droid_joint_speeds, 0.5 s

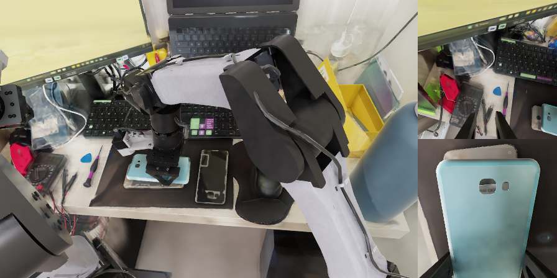R joints 51 127 101 -60 -6 -39, 258 149 38, -6 12 -99, 100 0 -6, 76. L joints 49 71 62 -47 22 27, 250 410 207, 61 15 -77, 26 -97 1, 24. Camera -85 -4 561, 63 10 -77, 10 -99 -5

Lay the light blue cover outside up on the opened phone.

[0.01, 0.03, -0.01, 0.04, 0.00, -0.01, 0.62, 0.00, 0.00, 0.00, 0.00, 0.00, 0.00, 0.74]
